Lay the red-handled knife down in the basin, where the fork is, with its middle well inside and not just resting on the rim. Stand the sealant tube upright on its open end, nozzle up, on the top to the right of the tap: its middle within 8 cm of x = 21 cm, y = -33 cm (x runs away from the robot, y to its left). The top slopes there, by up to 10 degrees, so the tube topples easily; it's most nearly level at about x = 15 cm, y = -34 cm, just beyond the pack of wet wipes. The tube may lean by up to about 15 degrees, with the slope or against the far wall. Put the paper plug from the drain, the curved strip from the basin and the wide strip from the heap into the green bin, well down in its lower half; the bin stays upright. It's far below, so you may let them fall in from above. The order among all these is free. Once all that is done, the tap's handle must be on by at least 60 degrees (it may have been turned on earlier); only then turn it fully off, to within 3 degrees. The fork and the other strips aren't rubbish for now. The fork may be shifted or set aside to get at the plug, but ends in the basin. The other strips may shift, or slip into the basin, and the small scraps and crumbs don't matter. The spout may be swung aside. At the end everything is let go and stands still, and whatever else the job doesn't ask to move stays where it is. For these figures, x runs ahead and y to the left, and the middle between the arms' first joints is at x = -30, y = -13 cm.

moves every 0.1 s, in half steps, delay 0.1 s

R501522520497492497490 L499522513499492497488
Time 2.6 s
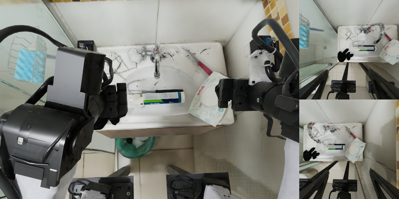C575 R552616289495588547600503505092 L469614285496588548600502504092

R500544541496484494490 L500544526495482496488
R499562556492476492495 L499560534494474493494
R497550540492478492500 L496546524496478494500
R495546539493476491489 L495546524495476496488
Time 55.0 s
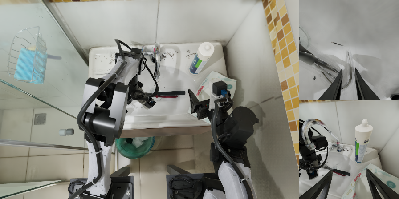C575 R542655304470532590595501531076 L478707303490595471444471422026

L496514488493500501500
L496514488493500501500
L496512488493500501500
L496512490493498501500
L496512490493498501500
L496512490
L496512490
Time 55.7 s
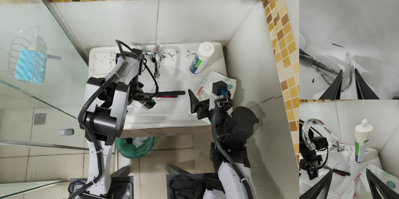C575 R542655304470532590595501531076 L479707302490595470444470423026

L496512490
L496512490
L496512490
L496512490
L496512490
L496512490
L496510490
L496512490496498500494
L496512490496498500494
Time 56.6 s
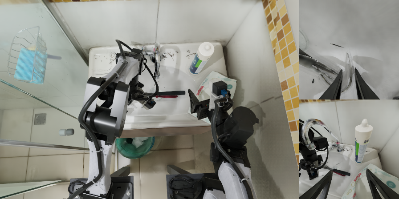C575 R542655304470532590595501531076 L479708302491595470444470423023

L494512489496498500489
L493512491497500501492
L495510491
L495510491
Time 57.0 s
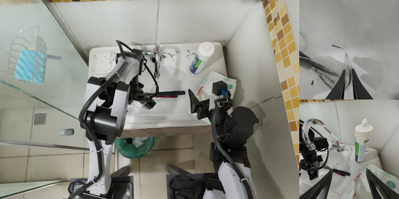C575 R542655304470532590595501531076 L479708302491595469444469423013

L494508489
L493508491
L494508489
L494508489
L496508490497500503495
L494508489495500502495
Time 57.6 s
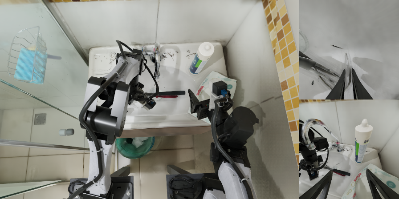C575 R542655304470532590595501531076 L479708302491595469444470423011

L495508491497500503495
L494506493497500501495
L494506493
L494506493
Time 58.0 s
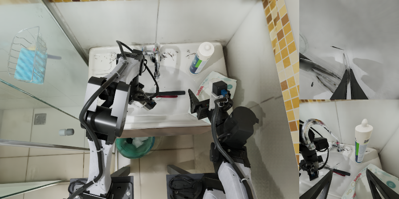C575 R542655304470532590595501531076 L480708301491595469444470423004

L496506494
L496506494498500504504
L496506494
L494506493
L493506495
L494506493
L494506493
L494506493
L494506493
L494506493
L494506493
L494506493
L493506495
L493506495
L493506495
L494506493
L496490500504500502500
L497476507508500501500
L498462514511500500500
L500446522516500498500
L501432529520500498500
L504416536526500495500
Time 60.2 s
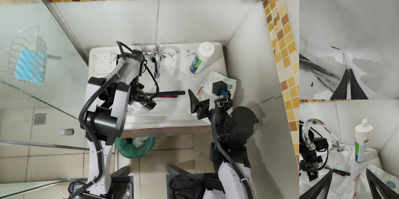C575 R542655304470532590595501531076 L479708301490595470444470423004

L504398538525496493500
L503386536521494491500
L495378522515490491500
L495374524515488489500
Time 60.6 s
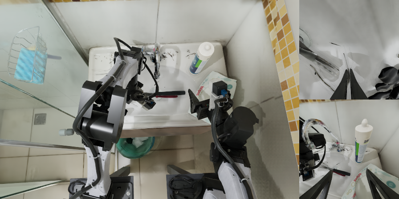C575 R542655304470532590595501531076 L478700300490595470444470423004

L493368517520482482500
L494368508524478478500
L493372484527474472500
L493384458524470469500
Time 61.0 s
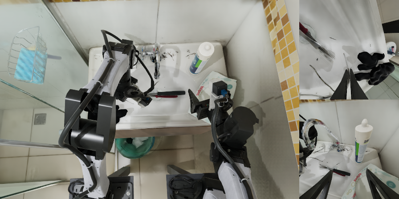C575 R542655304470532590595501531076 L474685298498596473450476417004

L501414470520478473500
L510440496518484482500
L516458509514492486500
L515464511513494490500
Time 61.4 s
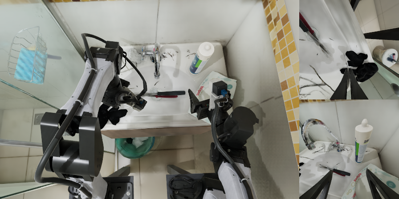C575 R542655304470532590595501531076 L472678293506597476454481413004

L514462514515494491500
L512462513515494491500
L510464513512494492500
L505474509509496495500
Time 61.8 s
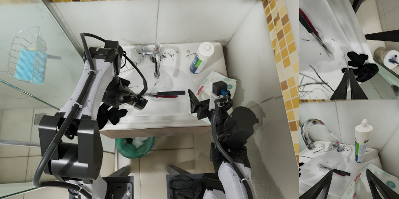C575 R542655304470532590595501531076 L473676294509597479455485412004

L501486507
L500492506
L500494506
L500494506
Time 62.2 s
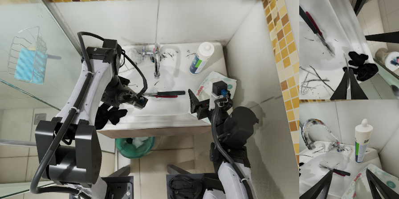C575 R542655304470532590595501531076 L474675294511598481456488411004

L498494506
L498496504
hold
hold
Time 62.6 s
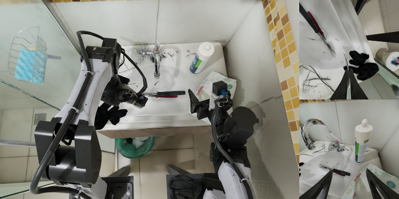C575 R542655304470532590595501531076 L474674295511598482457488411004

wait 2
R470500499498492499494 L500502470
R440498495494484498494 L499504439
R419494492493480495488 L499508413498498499500
R442482500500486496488 L500514431
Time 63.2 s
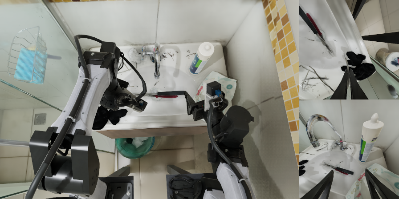C575 R535657302465536587593502537068 L473673289511598483457490410004

R444476505502488494488 L501520429494498500500
R434480503500486496488 L502526421492498499500
R418480499497482497488 L502526406493498497500
R445480503499490497488 L505522431493498497500
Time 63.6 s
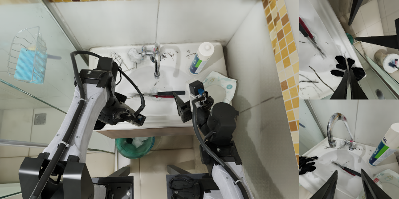C575 R521656301455539581588500548047 L472673276512598483459490410004

R448484511498494499488 L507528430494498498500
R441490517498494499488 L509536421493498497500
R428494518496492498488 L509540404492500499500
R450492516496496498488 L509532430492500499500
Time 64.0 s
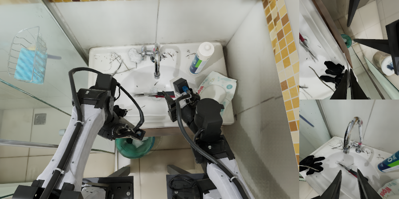C575 R511655302450541576584500555028 L472676265513598484460490409004

R457488526500500500488 L509536432492500499500
R455488536501504503488 L508544423492500499500
R443494539499502502490 L508550406492500499500
R459494531499504502492 L507538430492500499500
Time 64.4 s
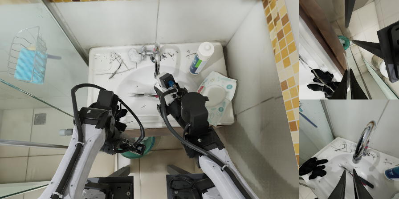C575 R504654305449542575583500556012 L473680257514598484460491409004

R472492542501504503494 L505526457492500499500
R475492555 L505518476492500499500
R499494549 L504518480492502499500
R527496535 L503516482494502500500
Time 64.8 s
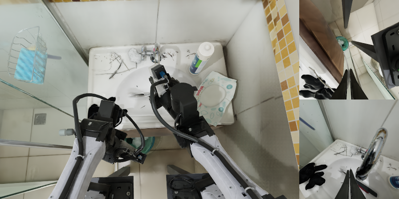C575 R499654311450542576583500555000 L473681252514598484461491409004

R547492524 L503518482494502500500
R557492524 L503518482494502500500
R563492526 L502512484494502500519
R562492528 L502508490494500500519
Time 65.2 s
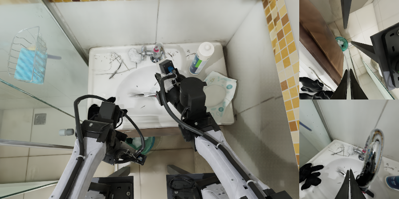C575 R506655314450542575584502555000 L473683250514597483460490409007

R557490530 L502506494496500500512
R555492534 L502504496
R552494537 L501502498
R549496538
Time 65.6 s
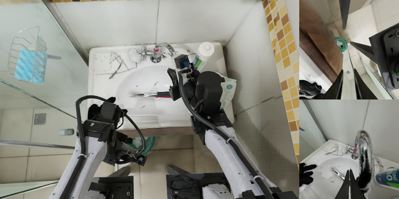C575 R518654319451542577585502553000 L474683250515597481460488409022

R531496526
R514496514
R482508492495506496500
R457518478486518492500
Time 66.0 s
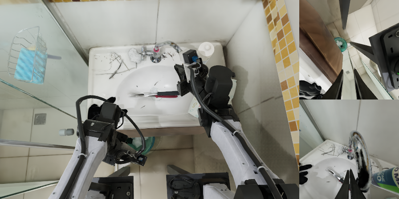C575 R521654322451542576585502553000 L474683249514597480460488409022

R458518476486522492500
R460522471486530492507
R464536466482538491507
R474538470482534492506
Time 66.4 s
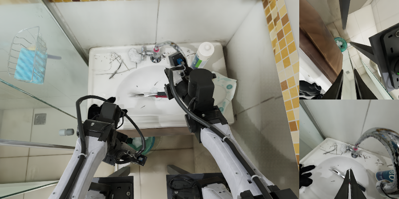C575 R511656318458549576588501548003 L474683249514597480460488409022

R485548479482538492516
R487560484480542492517
R485578489475538492529
R497584501475536492522
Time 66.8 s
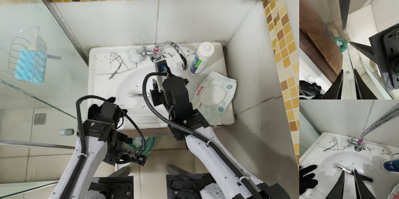C575 R505665313471560575593501535026 L474684249514597480460488409022

R504572517483534495531
R499562519486530497522
R496568524484526498531
R493572532484526498521
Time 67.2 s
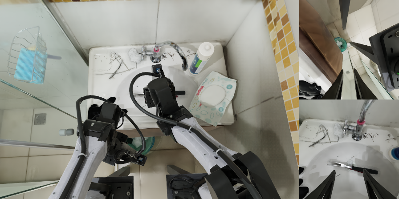C575 R505680314486571569598500520073 L474684249514597480460488409022

R496554526487520499510
R499552530489516500508
R498548536489512500508
R498552540490512498500
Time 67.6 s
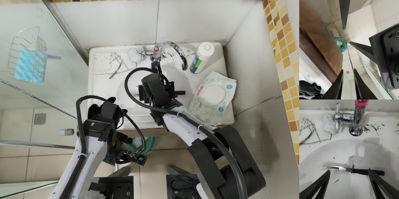C575 R504688317492576565599500513088 L474684249514597480460488409022

R502538527492508499500
R508530527494508500500
R510526528494508500500
R508530527494508500500
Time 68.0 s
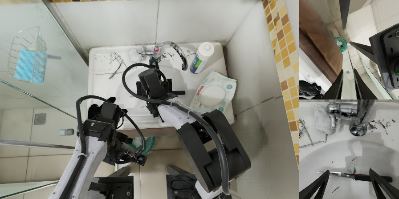C575 R503694322494578562599500510090 L474684249514597480460488409022

R509530521494506500500
R508526518494506500500
R508522518494504500500
R506522518496504500500
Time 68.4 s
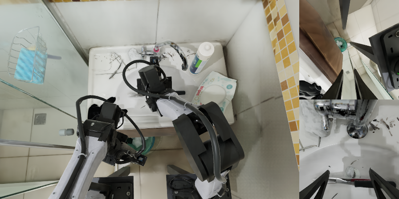C575 R504697325496580560600499508090 L474684249514597480460488409022

R506522518496504500500
R505524515495504502500
R504518510
R504514506
